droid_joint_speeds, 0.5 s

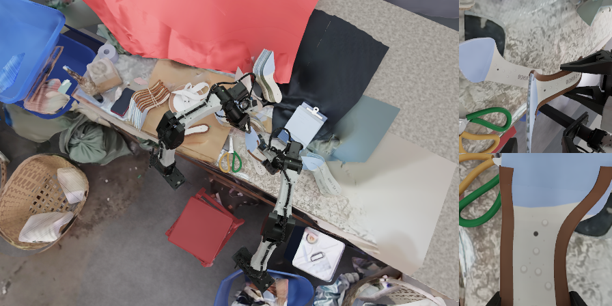R joints 31 131 115 -63 -31 -61, 375 14 102, -12 52 -84, 99 11 -7, 45. L joints -4 110 95 -65 45 -14, 386 165 177, 8 -71 -70, 8 -69 72, 33. Camera 75 -70 1344, 15 17 -97, 74 -67 0

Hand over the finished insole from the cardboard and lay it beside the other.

[-0.11, -0.04, -0.19, 0.01, -0.04, -0.27, 1.00, 0.22, -0.46, -0.55, 0.12, -0.04, -0.03, 0.64]
